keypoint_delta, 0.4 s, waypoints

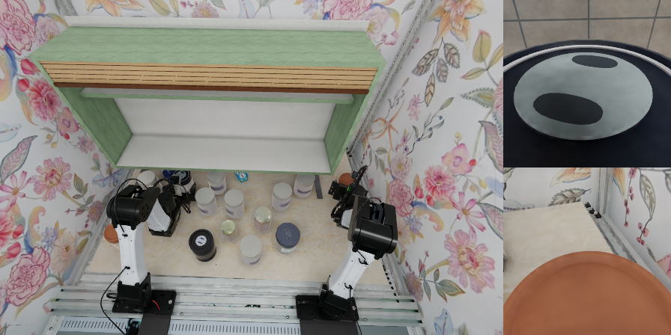R 420 812 562, 33 34 88, 94 0 -35, 95. L -310 851 592, 10 19 98, 99 0 -11, 95. Camera 891, 0 78 63, 100 0 0

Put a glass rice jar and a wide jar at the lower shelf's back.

R500500500498502499499501501 L499498494497496502497495499
